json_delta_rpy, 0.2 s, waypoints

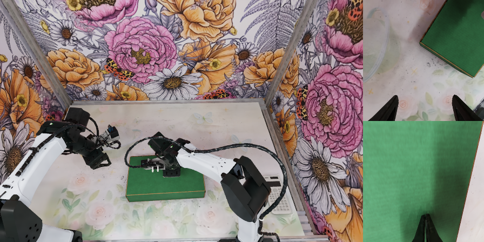R 293 -24 91, 29 12 -95, 95 3 30, 3. L 293 223 187, 19 -29 -94, -81 -58 2, 69. Camera -119 -69 897, 63 -1 -77, -2 -100 0

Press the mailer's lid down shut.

{"right": {"position": {"x": -10.0, "y": -20.8, "z": 42.5}, "rotation": {"roll": 5.4, "pitch": -0.8, "yaw": -2.8}, "grip": 0.16}, "left": {"position": {"x": 1.7, "y": -0.6, "z": 1.8}, "rotation": {"roll": 0.0, "pitch": -0.3, "yaw": -0.1}}}
